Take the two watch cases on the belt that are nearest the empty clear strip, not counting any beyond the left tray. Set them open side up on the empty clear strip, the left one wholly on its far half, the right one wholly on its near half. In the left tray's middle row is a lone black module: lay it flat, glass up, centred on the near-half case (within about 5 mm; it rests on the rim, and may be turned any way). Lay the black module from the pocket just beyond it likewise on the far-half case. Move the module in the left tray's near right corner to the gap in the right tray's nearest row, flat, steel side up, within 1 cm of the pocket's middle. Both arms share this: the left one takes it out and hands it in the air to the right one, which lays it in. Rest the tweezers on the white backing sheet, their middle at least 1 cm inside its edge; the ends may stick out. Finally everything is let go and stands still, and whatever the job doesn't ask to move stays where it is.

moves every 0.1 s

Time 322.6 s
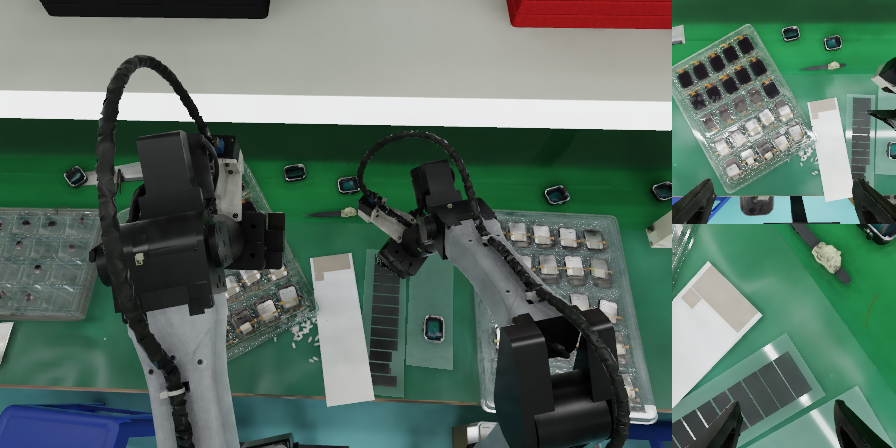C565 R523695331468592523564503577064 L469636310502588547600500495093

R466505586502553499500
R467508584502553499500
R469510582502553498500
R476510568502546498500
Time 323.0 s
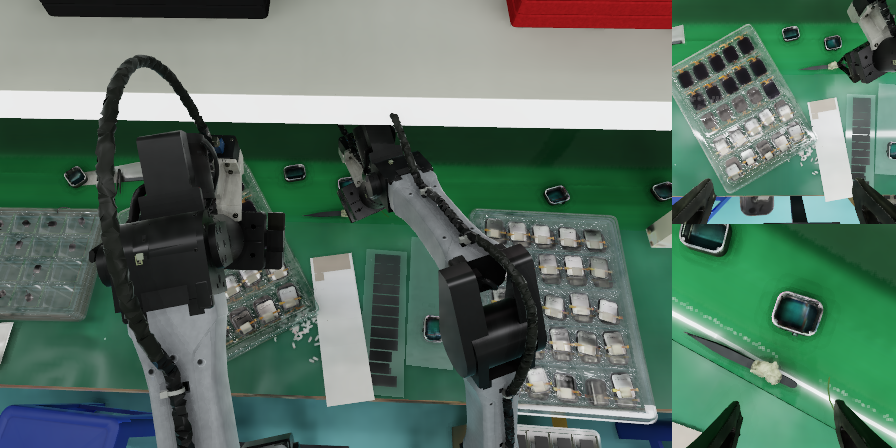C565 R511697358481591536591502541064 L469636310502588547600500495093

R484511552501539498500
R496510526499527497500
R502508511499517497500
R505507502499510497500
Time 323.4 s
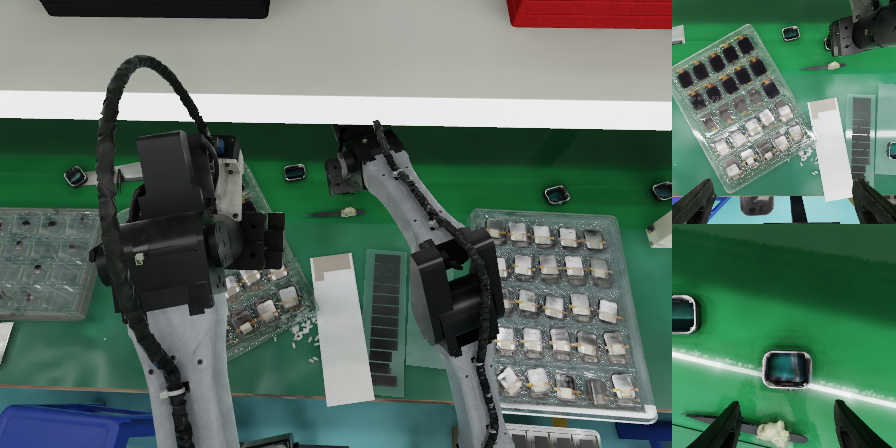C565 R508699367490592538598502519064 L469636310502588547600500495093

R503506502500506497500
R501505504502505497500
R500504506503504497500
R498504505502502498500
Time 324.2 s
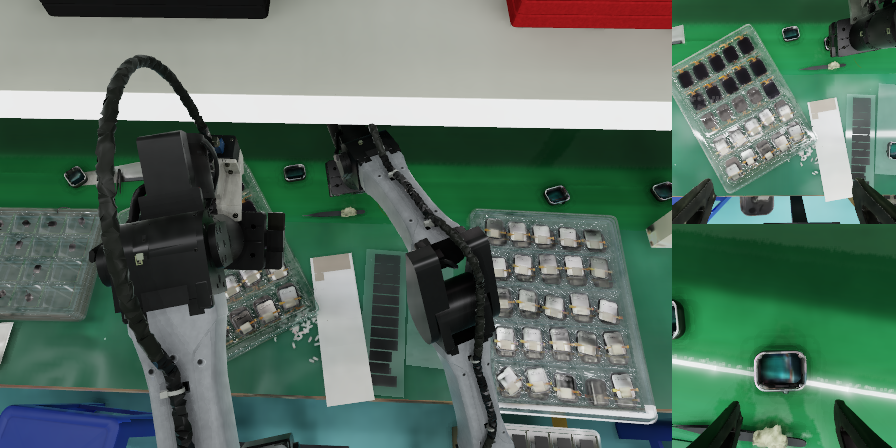C565 R509700368495592539599500514064 L469636310502588547600500495093

R499498501
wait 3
R497509503
R494518507
R494523508500499500500
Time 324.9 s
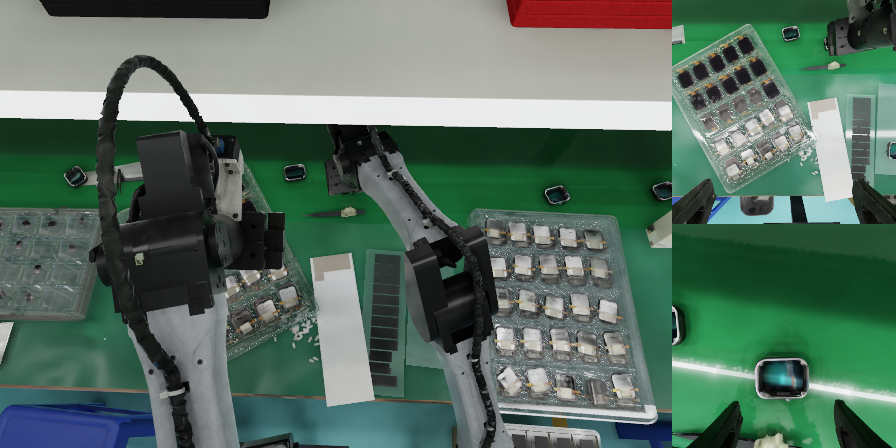C565 R508701369495592540599500514064 L469636310502588547600500495093

R495525507
R497520505
R498515505
R498510504
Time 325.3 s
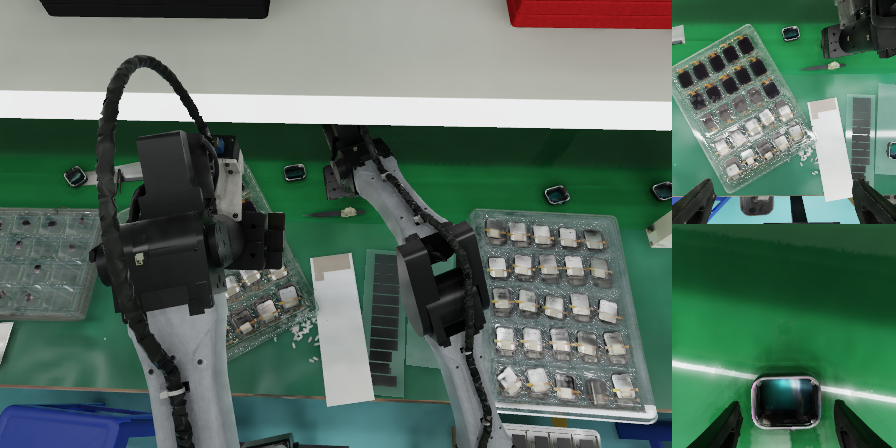C565 R507708370495592539599500514064 L469636310502588547600500495093

R498508503
R499506502500499500495
R500506500500499500495
R500506499499499500492
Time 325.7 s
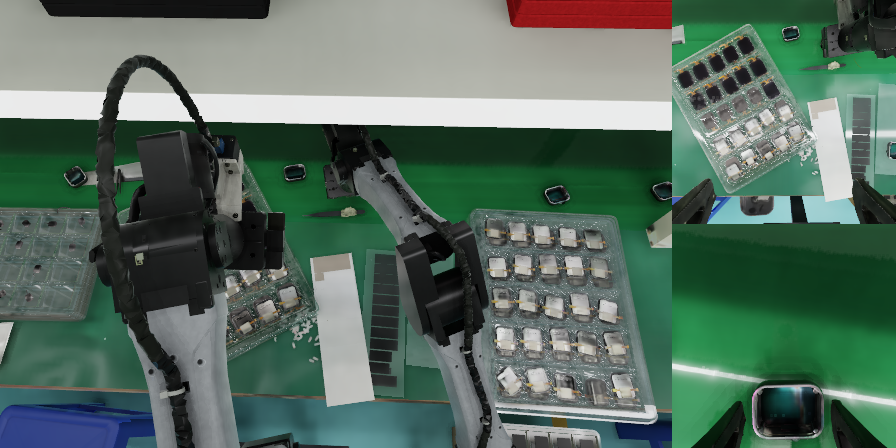C565 R507709371494591540599500514059 L469636310502588547600500495093

R500505499499499500492
R501506498499499499492
R501505498499499499492
R501505498499499500492
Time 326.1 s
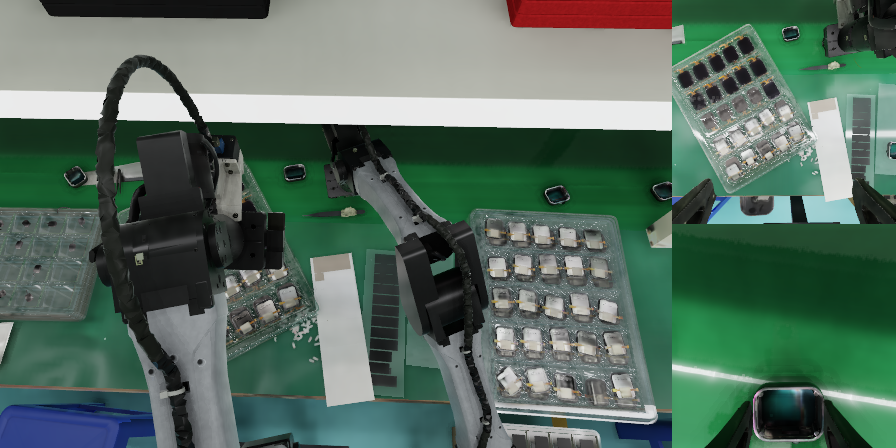C565 R506709372494591540599500514047 L469636310502588547600500495093

R501505497499499500492
R501505497499499500492
R501505497498500500495
R501505497498500500495
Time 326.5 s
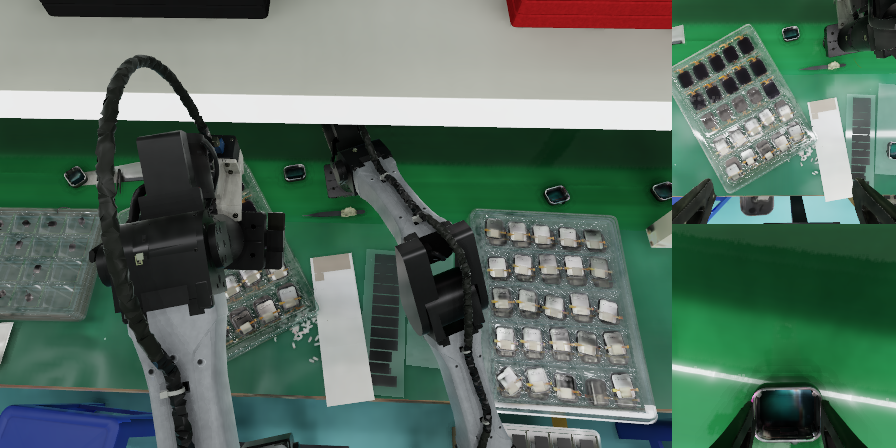C565 R506709372494591541599500515045 L469636310502588547600500495093

R501491497499500500506
R501478497
R505463493499498499500
R509449490499497499500
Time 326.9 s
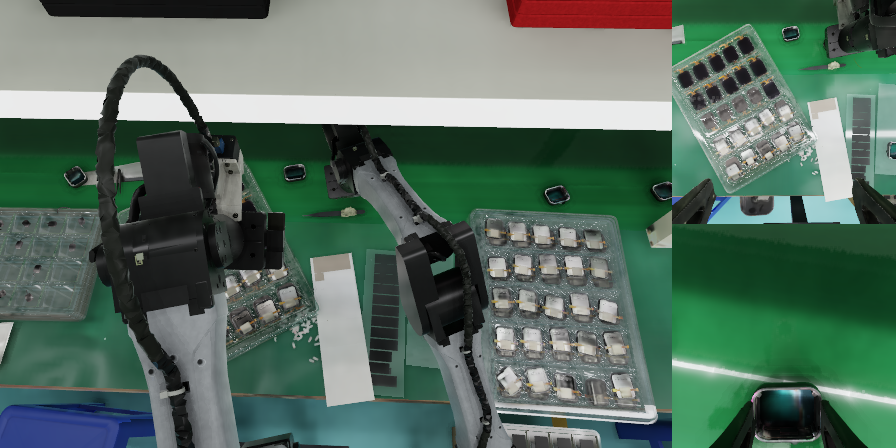C565 R507709370495593537599499516045 L469636310502588547600500495093

R522448477501486500500
R533447466503475502500
R543451456505468503500
R546456462508465505500
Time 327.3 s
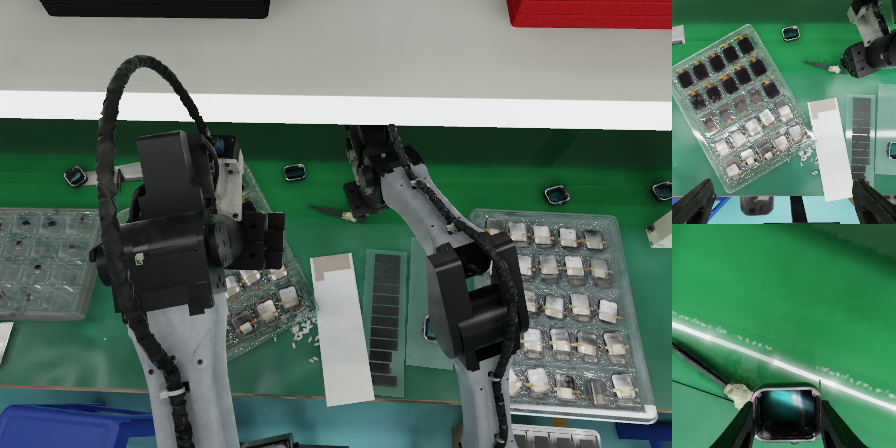C565 R518702355488595529593500536045 L469636310502588547600500495093

R542466465509462505500
R536473462508459505500
R535475459508458505500
R535475456507458505500
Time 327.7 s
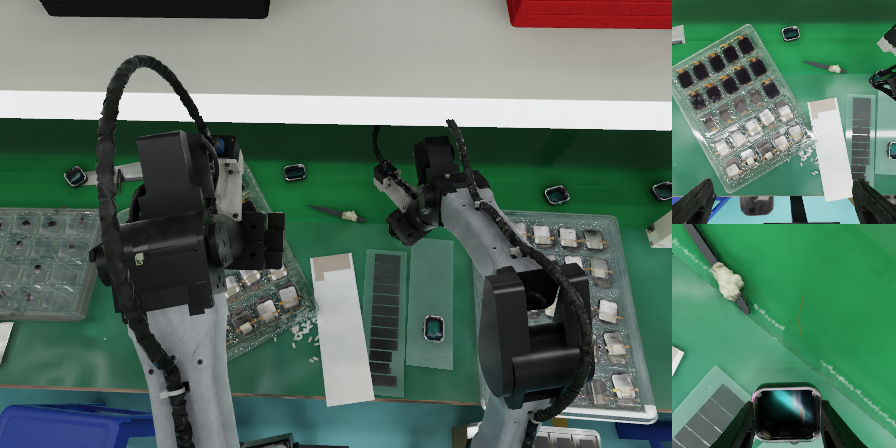C565 R531700342477594524578503562045 L469636310502588547600500495093

R536476455507457504500
R536479451506457504500
R526488457504463504500
R518496463503470504500
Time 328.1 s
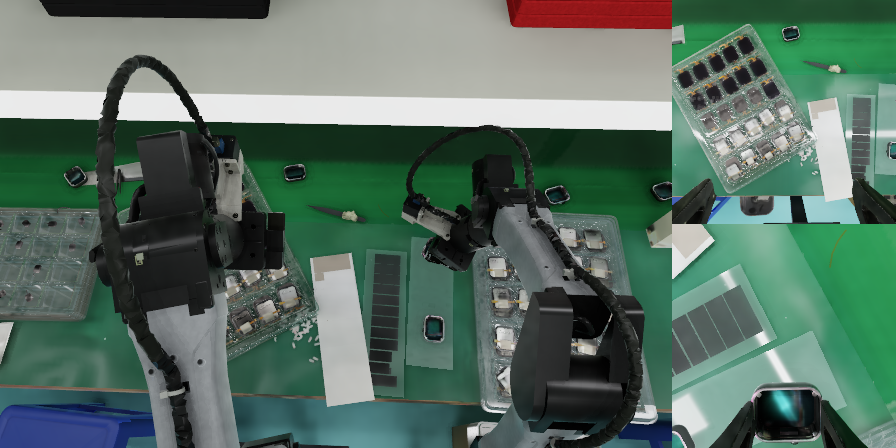C565 R546699328466593516549503587045 L469636310502588547600500495093

R506503475503480503500
R500507484502488503500
R497500492503493503500
R497493500504497503500
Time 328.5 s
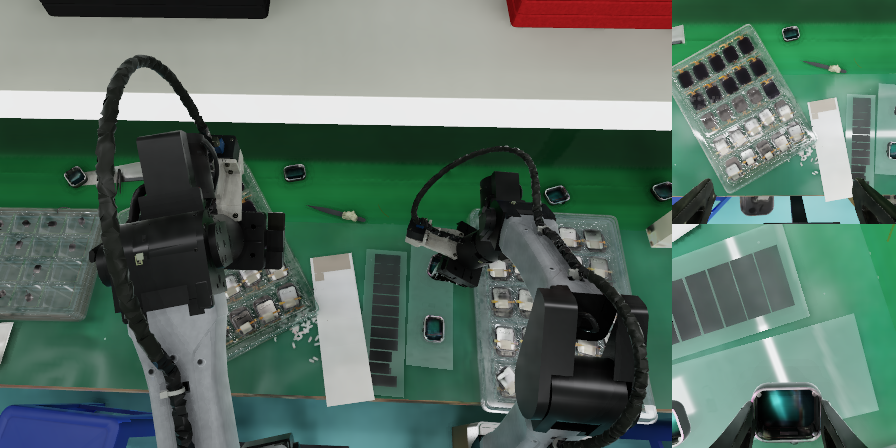C565 R547704323464593511537503593045 L469636310502588547600500495093

R497490501503498503500
R496489500502499503500
R496489498501500503500
R497489498500500503500
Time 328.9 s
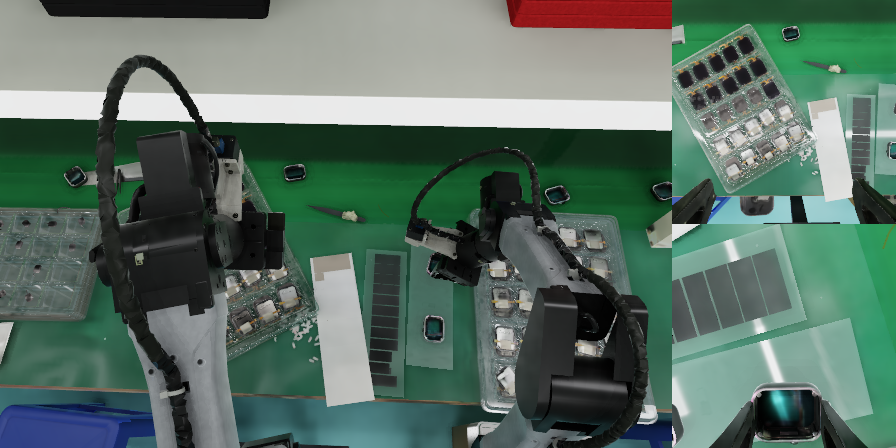C565 R547704324463592513535501594045 L469636310502588547600500495093

R498490498
R498490499
R499491500
R500493501
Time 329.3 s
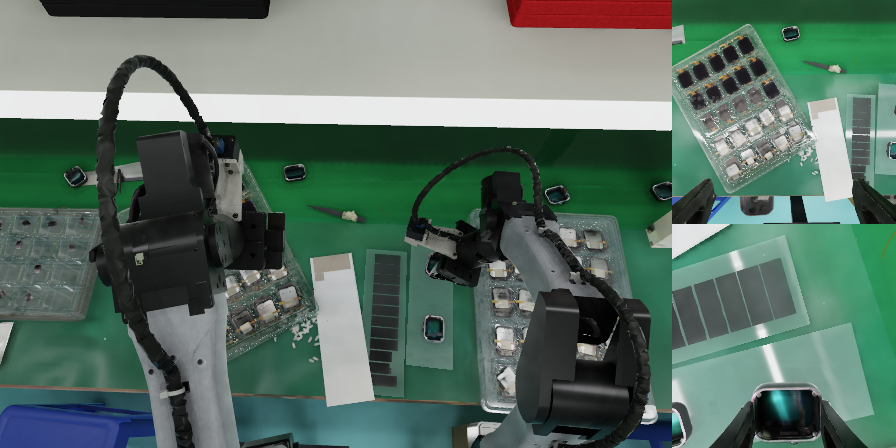C565 R546702323461591513535502594045 L469636310502588547600500495093

R501496502
R501498502
R501499503
R501499502
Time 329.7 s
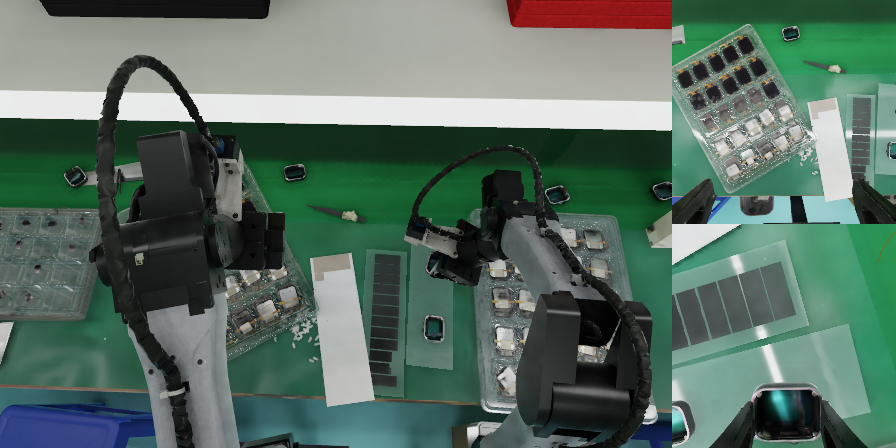C565 R546701323461591513535502594045 L469636310502588547600500495093

R501500502
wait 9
R501507500
R501512500
R501517499
R500521497
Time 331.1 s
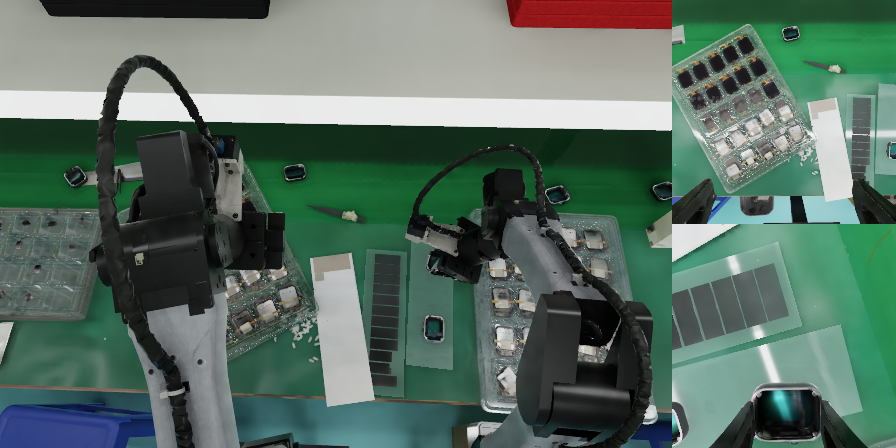C565 R547701324461591515535500594045 L469636310502588547600500495093

R500523495
R500522494
R499519495
R500518494
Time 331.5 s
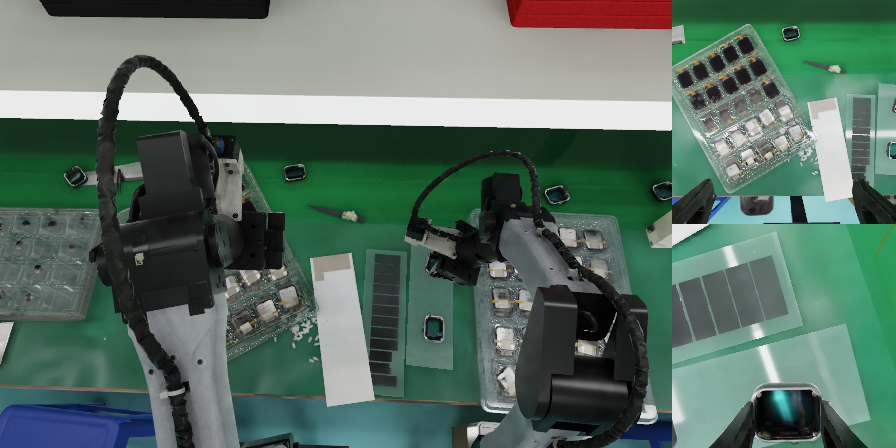C565 R547704324461591515535500594045 L469636310502588547600500495093

R500516494498500500514
R499514493
R499512493497500500515
R499511493497500500507
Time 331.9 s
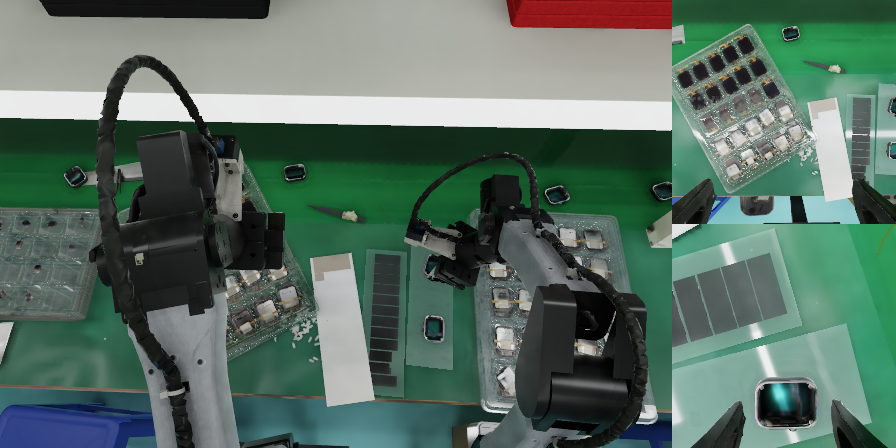C565 R547705325461591516535499594061 L469636310502588547600500495093

R499499493497500500500
R498486494497500500500
R487474503499497500495
R475465513501494500495
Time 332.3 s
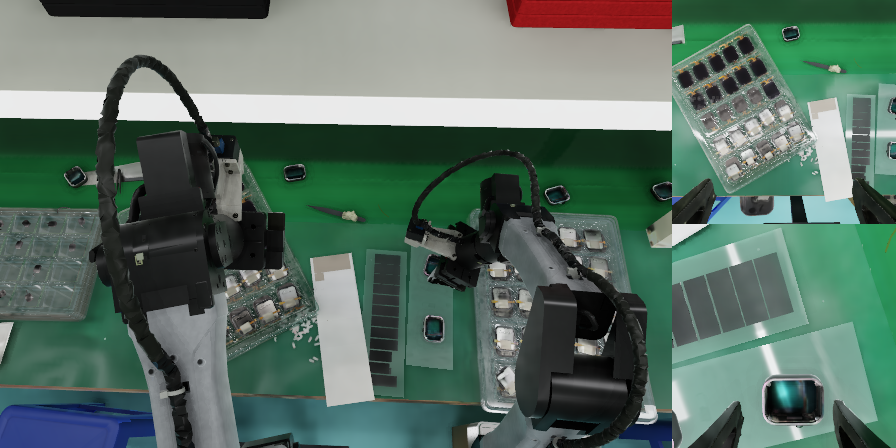C565 R546703325461591513535501594062 L469636310502588547600500495093

R454466528504489500492
R435474533504484500492
R426491534502483499492
R426503534501483498492
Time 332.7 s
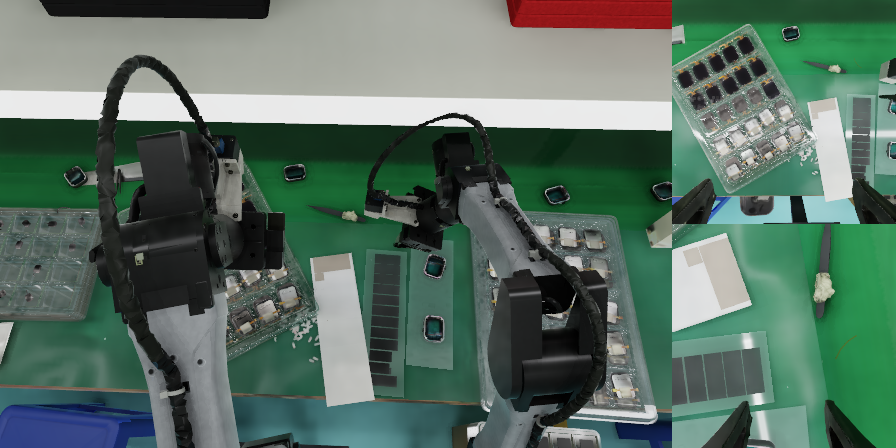C565 R526695338458590513517493598050 L469636310502588547600500495093

R430509534501484498492
R432510537503483498492
R444509530503486498492
R454509522503488497492
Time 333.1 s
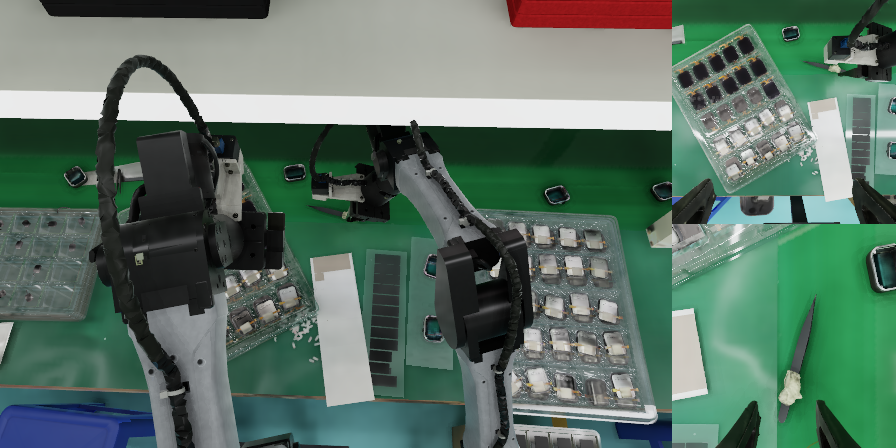C565 R506698350457590510502490599040 L469636310502588547600500495093

R475506508501492497492
R489503502500495497494
R498501498499498497500
hold
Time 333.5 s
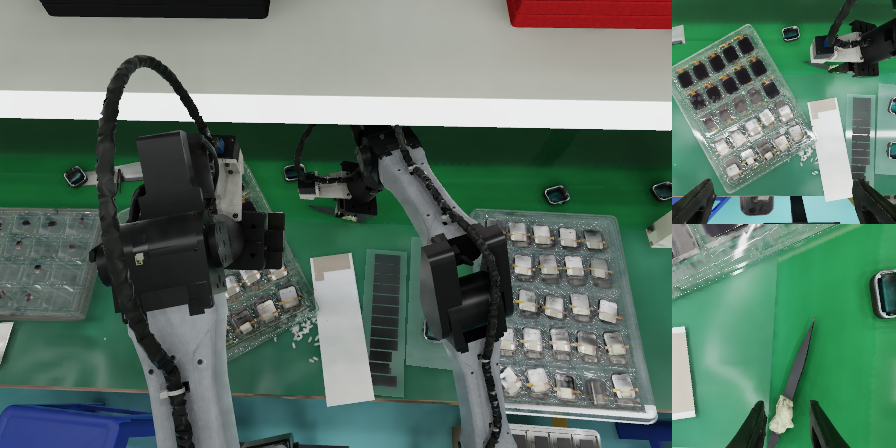C565 R501700352457590507496490599032 L469636310502588547600500495093

hold
R499502500
R498502499
R498501499
